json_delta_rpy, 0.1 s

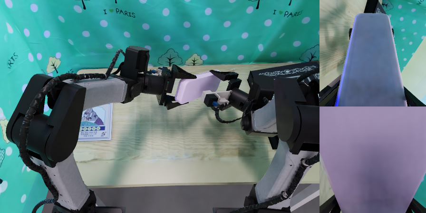R 407 -140 121, 71 69 -13, 37 -20 91, 84. L 340 -63 170, 8 -95 -29, 38 -24 89, 82. Camera -132 -2 700, 61 4 -79, 2 -100 -4

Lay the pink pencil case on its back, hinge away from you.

{"right": {"position": {"x": -0.4, "y": -0.1, "z": -0.2}, "grip": 1.00}, "left": {"position": {"x": -0.2, "y": 0.0, "z": 0.4}, "grip": 0.78}}
